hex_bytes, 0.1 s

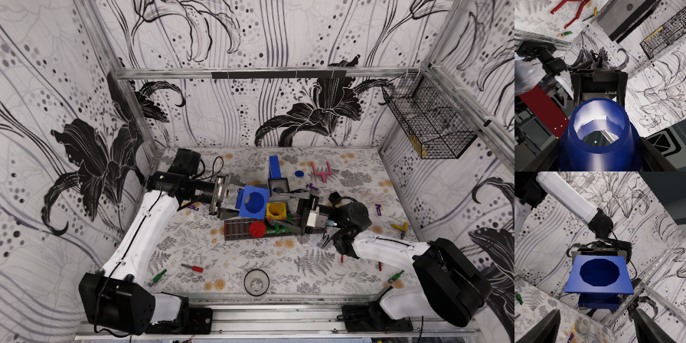R 57 564 342, -96 -29 2, 21 -63 75, 70. L -35 553 360, 96 26 -6, 21 -62 75, 68. Camera 897, -1 77 64, 100 1 0

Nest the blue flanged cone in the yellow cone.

8068028048008008003667FB8048008007FF809B2B
